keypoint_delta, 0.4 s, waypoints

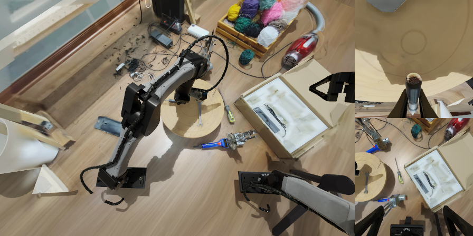R 414 324 187, 1 87 49, 100 0 -1, 93. L -3 600 282, -22 97 -12, -6 -14 -99, 20. Camera 762, -1 95 31, 100 2 0

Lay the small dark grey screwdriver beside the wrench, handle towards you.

R500500500 L520482465489502548502497505
